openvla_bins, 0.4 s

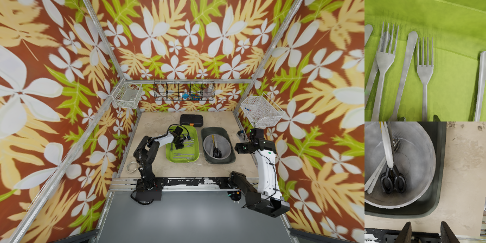R 399 193 727, -3 31 95, 100 -7 6, 34. L -3 223 931, 37 51 78, 25 75 -61, 33. Camera 893, 0 -63 -78

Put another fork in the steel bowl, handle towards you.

128 128 128 128 128 128 94 127 131 130 128 128 128 93
